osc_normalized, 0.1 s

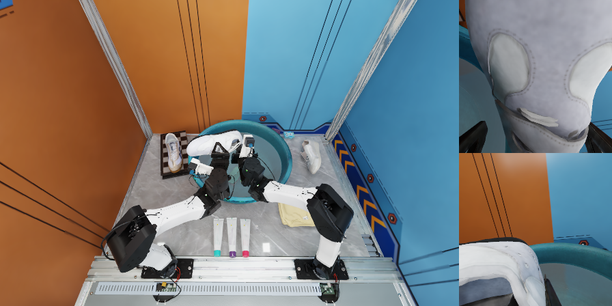R 435 11 277, 99 11 8, 13 -98 -15, 20. L 369 115 291, 99 15 4, -1 -20 98, 95. Camera -124 57 882, 64 1 -77, 1 -100 0

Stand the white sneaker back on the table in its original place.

[0.000, 0.000, 0.000, -0.002, 0.002, -0.005, 1.00, 0.016, 0.003, 0.000, 0.000, 0.000, 0.000, -1.00]
